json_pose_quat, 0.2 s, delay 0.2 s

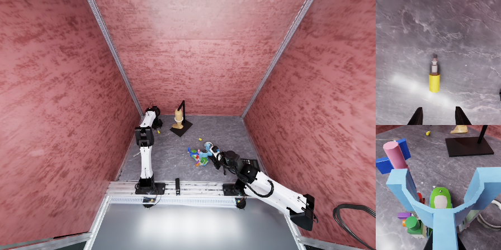R 177 -106 178, 58 64 -51, 75 -66 2, 14. L 494 337 68, 8 2 -100, 53 -85 2, 35. Camera -130 52 873, 64 0 -77, 1 -100 1
{"right": {"position": [0.177, -0.106, 0.178], "rotation": [0.194, -0.791, -0.360, -0.455], "gripper": 0.014}, "left": {"position": [0.494, 0.337, 0.068], "rotation": [0.001, -0.960, -0.276, -0.040], "gripper": 0.035}}

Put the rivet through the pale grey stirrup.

{"right": {"position": [0.174, -0.101, 0.177], "rotation": [0.196, -0.785, -0.373, -0.455], "gripper": 0.000}, "left": {"position": [0.497, 0.345, 0.063], "rotation": [0.010, -0.963, -0.267, -0.039], "gripper": 0.036}}
